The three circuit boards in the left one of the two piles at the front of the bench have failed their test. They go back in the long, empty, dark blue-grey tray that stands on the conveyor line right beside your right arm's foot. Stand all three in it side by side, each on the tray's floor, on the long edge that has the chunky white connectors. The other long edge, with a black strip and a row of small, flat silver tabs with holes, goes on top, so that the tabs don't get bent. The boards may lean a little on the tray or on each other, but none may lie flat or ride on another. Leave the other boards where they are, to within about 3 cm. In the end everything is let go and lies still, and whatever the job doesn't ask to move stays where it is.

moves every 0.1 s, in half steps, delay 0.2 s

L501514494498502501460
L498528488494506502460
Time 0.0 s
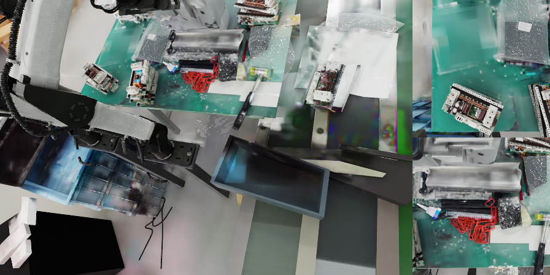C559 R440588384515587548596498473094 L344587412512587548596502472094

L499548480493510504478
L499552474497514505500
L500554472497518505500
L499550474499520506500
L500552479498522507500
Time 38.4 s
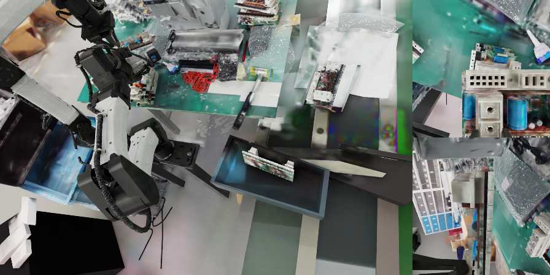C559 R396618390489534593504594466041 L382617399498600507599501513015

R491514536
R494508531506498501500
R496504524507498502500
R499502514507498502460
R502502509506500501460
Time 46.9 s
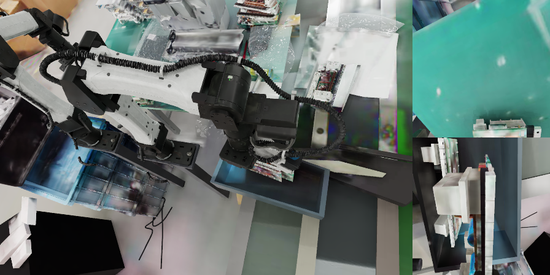C559 R481635296495599490455489411007 L321649415500600499563501578094

R515530496 L510500497
R518552493 L519502495500496500500
R520570493 L529502491
R516584494 L539500494501496502500
R513586494 L541496497
R515562493499500493494 L531490503507496502500
R516554494498500491494 L527488501507494502500
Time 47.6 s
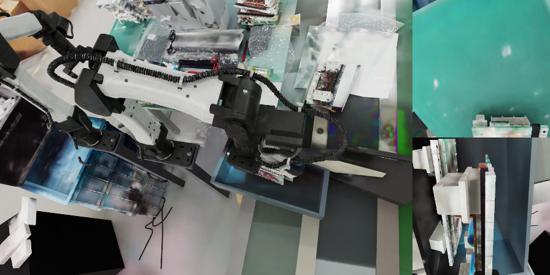C559 R482644295492599491455489411007 L324651413500600495561504579094

R513548494499500490494 L527484501508494501500
R507548496499500493494 L530482501508498501500
R502546499 L530482501510498502500
R502540499 L527480501510498502500
R502536499 L524480501510498502500
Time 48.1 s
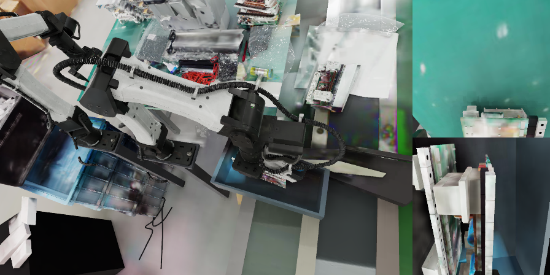C559 R483653295493599491455489411007 L329653412500600494559505581094

R500536500 L523480502510498502500
R500530500 L517480504508498501500
R498530501 L518482503508500501500
R498530501 L518482503508500501500
R497530503 L520482502508500501500
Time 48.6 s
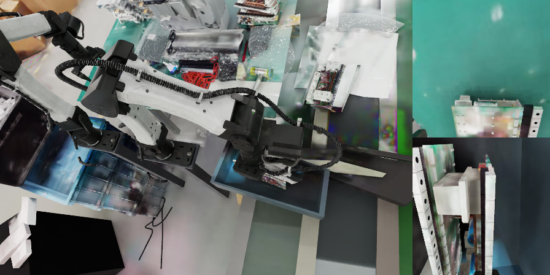C559 R483657295494599491455489411007 L332653411500600494557505582094

R497526503 L515480503508500501500
R498520501 L511480504511500501500
R498516501 L509480505511502501500
R498516501 L509480505508502501500
R497512503 L508478506508504501500
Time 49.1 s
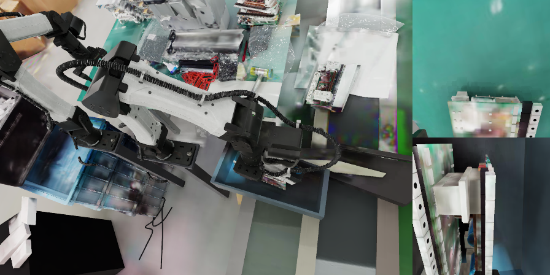C559 R483659295495599490455489411007 L334653410500600494556505583094

R501506502 L508478506508504501500
L505480506508502501500
L504486505
L501494502
hold
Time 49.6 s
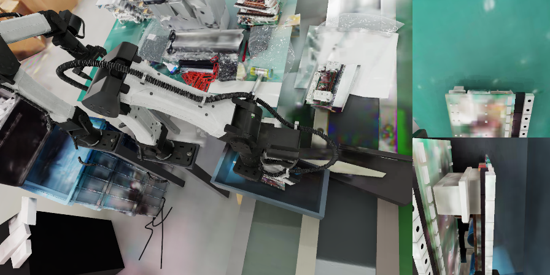C559 R482660295495599490455489411007 L335651411500600498557502582094

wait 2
R498502501500500500514 L500508500
R498502501500500500509 L499518498
R500484503500500500506 L500526497
R501464504 L499534496
R502442509502500499500 L499534498
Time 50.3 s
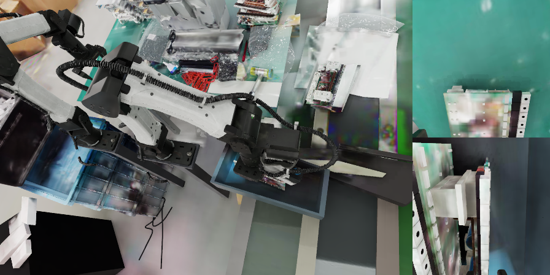C559 R482661295496599490455489411016 L335651411500600499557501582094

R503420513500498497500 L500534500
R505404527499490490500 L498536501
R501400541500482484500 L500538500
R496422539501482489500 L500534500
R495432538501482489500 L500534497
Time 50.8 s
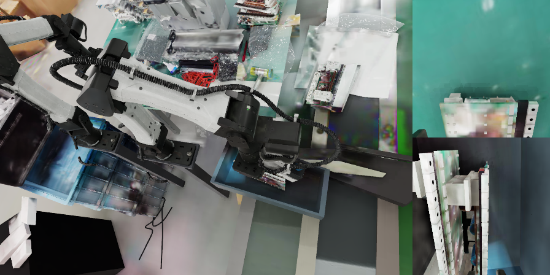C559 R484653296500599489456490411015 L335655411500600500557500582094

R495444535504484492500 L499534496494500499500
R497442537502482490500 L501534494493500501500
R497444534502484490500 L501534494493500501500
R496450529502486490500 L499532493493500501500
R496456527504488492500 L499528493494500499500
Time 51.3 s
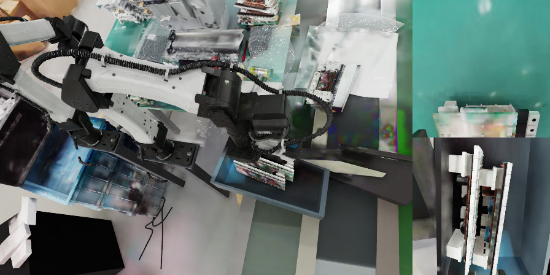C559 R484644301508599488464492407015 L335657411500600501557499582094

R496458524502488493500 L499526493494500499500
R496460524503488495500 L499526493493500501500
R496460524503488495500 L498526491493500501500
R498458523502490493500 L498526491493500501500
R500460521502490493500 L498520491494500499500
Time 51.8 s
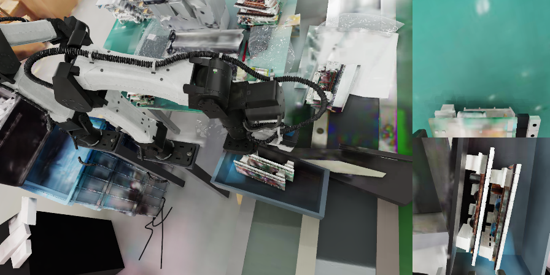C559 R484640304513598488469492405015 L335658411500600501557499582094

R500462518502492493500 L499514496
R499466514503494495500 L499514496
R500470513503496495500 L499512496
R500470513503496495500 L499508496
R500470513503496495500
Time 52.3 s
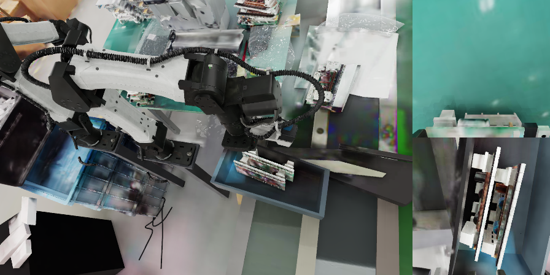C559 R484639305514598488471493405015 L335660411500600499557501582094

R501474510502496496500
R501482507
R498494504
hold
hold
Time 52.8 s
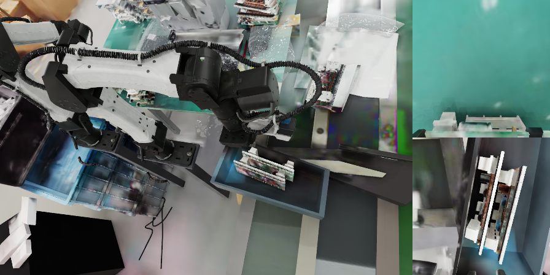C559 R484635307517598489473494404015 L335661410500600499557501582094

hold
hold
hold
L500500500500500500460
L500500500500500500460
L500500500500500500460
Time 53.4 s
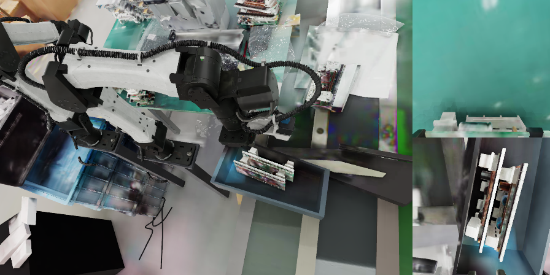C559 R484635307516598490473494404015 L335661410500600499557501582085

L500500500500500500460
L500500500500500500460
R503494516499492493500
R504486533500482484500
R504476554499472474500 L498486501
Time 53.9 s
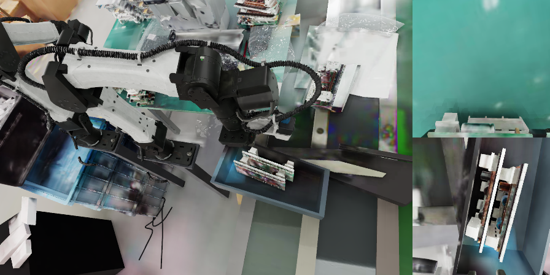C559 R484635307516598490473494404015 L335661410500600498557502582077

R498474567499466467500 L496474501
R501478572497462466500 L493452504
R503480573498462463500 L491430505
R507480570498462463500 L486412509
R505480569498462460500 L484402506
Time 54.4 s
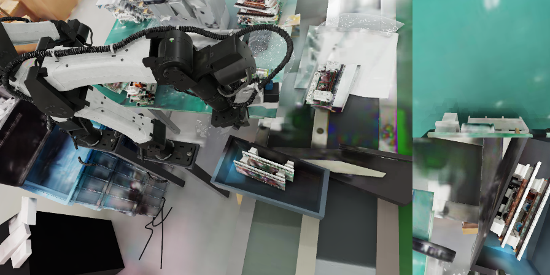C559 R482628320533594494494496400015 L335660410500600498557502582077

R504478567498462457522 L486398502
R504478567498464457522 L490396498
R503476566498464457512 L499408498500514500490
R504474564497464456500 L503418497500524497490
R500474560497466456500 L507428496502534496490
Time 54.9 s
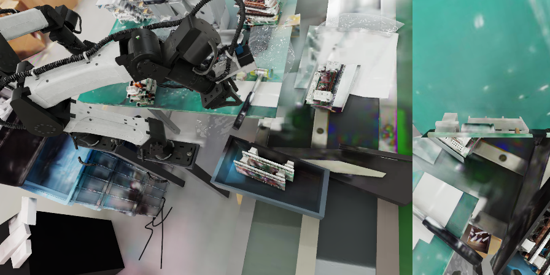C559 R479624336553585507521495402037 L333647415500600499556501583077

R499474558496466454500 L514432498503540495490
R496474558497468453500 L521434503505544493490
R496474558497468453500 L525434508506546492490
R495474556499470452500 L530434514506548492490
R494472555499470452500 L536436515505550491490
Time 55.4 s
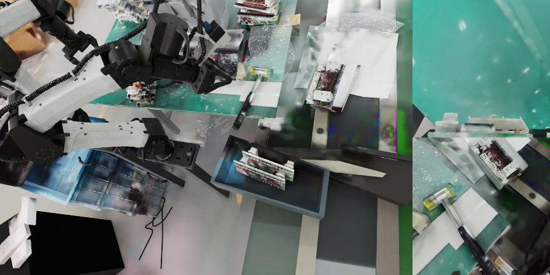C559 R473620350566571525547487413038 L334639418501600501570499571077

R490472553500470450500 L539446512504550492490
R487472553500470450500 L535458507501550492490
R484472553500470450500 L533464501499550493490
R481472552501470452500 L531466500501550492490
R477474550503468453500 L531464500504550492490
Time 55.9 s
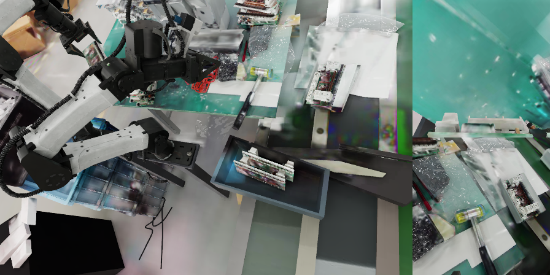C559 R465618362571556544565472429038 L339631423506600505586493550077

R473472549503468453500 L533464499504550492490
R469472547503468453500 L536464499505550491490
R464472548502466456500 L537466498505550491490
R463474544502466456500 L539468496505550491490
R461474541501466457500 L539468494505550491490
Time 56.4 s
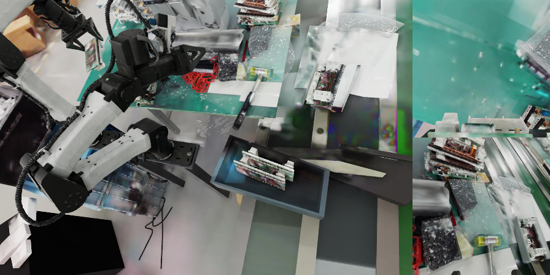C559 R455616373566541563575455452038 L343629424510599505596489525077

R455476540502466459500 L542468494505550491490
R452478540501464460500 L542468491505550491490
R451482535501464460500 L546468490505550491490
R450482534502462462500 L545468488505550491490
R446482532502460462500 L548468486504550489490
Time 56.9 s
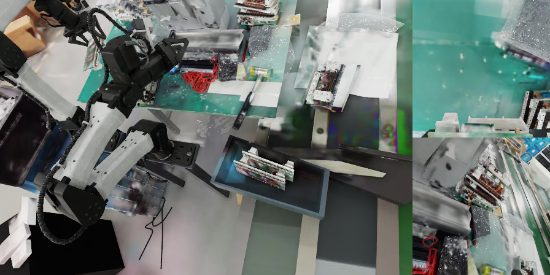C559 R443614381553531579573437475038 L349626425515599504599485497077

R440484532503458463500 L547468484504550489490
R436486530503456463500 L550470482504550489490
R435488528503456463500 L550470479505550491490
R435488525506454464500 L552470478507548489490
R434488524506454464500 L553470476505548488490
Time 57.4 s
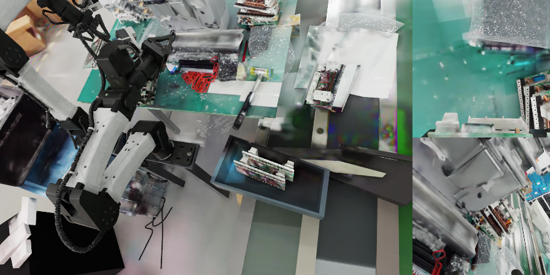C559 R431613385536526589562421498038 L356625423520598502594482470077

R433488522507454465500 L555468475505548488490
R428488523509452464500 L556468474505548488490
R427490522512452464500 L558468473505548488490
R429494521512454464500 L558472470505548488490
R426496520512454464500 L560472468505548488490
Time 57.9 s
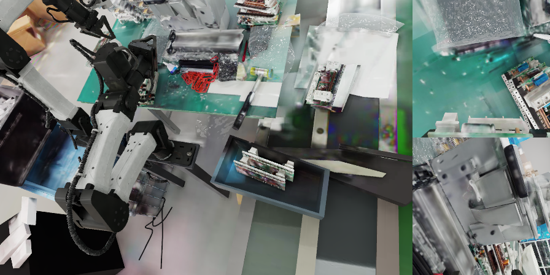C559 R418613388514524596542411516038 L366623420524597499581480445077

R426496520512454464500 L558472467505548488490
R425500516513454466500 L554472468504544489490
R425500510514454467500 L551474470504540489490
R423500504516452466500 L536474478502528490490
R420500501517452467500 L523476484501516492490
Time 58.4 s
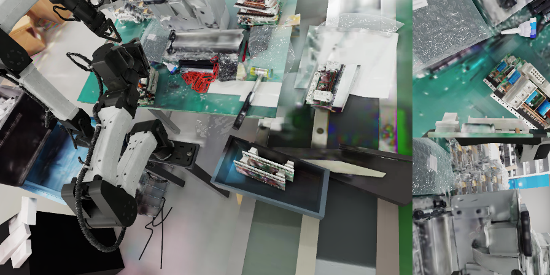C559 R404614390489523597515404524038 L375623416527596495562479424077

R415504501517452467500 L512476490501510494490
R412508501518454469500 L509476489501506494490
R439506502516468479500 L509476489501506494490
R448502507516474482500 L509476489499506496490
R455498512517478486500 L508478491499504496490
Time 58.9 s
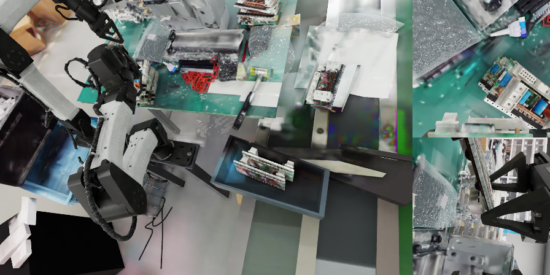C559 R388616390465525590488403522038 L378622415527596494556479420077

R451498513515478487500 L506486492
R456492513516480492500 L504496492
R469482510517486496500 L501498494
R476478512519488497500
R477476514517490499500
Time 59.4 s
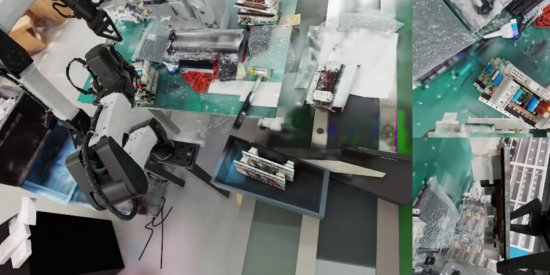C559 R379620390455529585474405518038 L379620414529595493554478419077

R477476516516490500500
R477476516516490500500
R477468516518490500500
R476462518520490502500
R480460517518490503500
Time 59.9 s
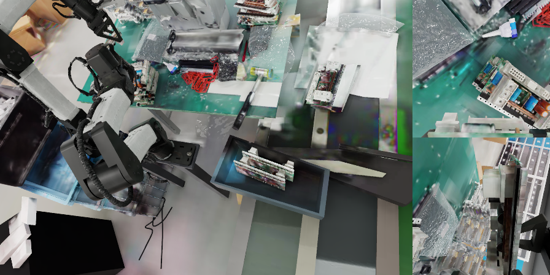C559 R376623392452531582468407516038 L379620413529595492554477419077

R486460514518494506500
R491460511516496507500
R492460509516496507500
R492464509516498507500
R495464509516498507500
